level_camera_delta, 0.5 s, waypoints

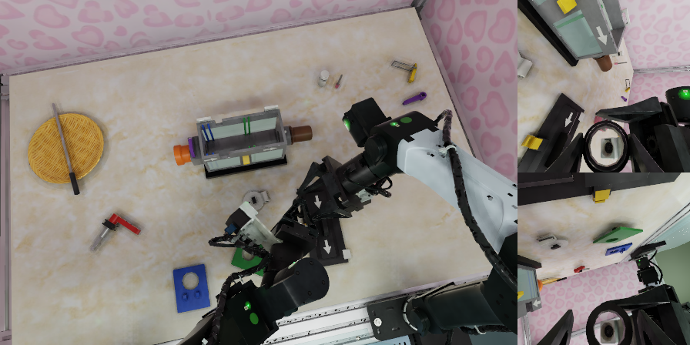R 98 637 118, -72 58 -38, 26 -29 -92, 59. L 74 624 106, 26 42 87, 33 -89 33, 41. Camera 767, 0 96 28, 100 0 0

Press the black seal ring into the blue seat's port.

R496494498501499502501 L499500500500500500489
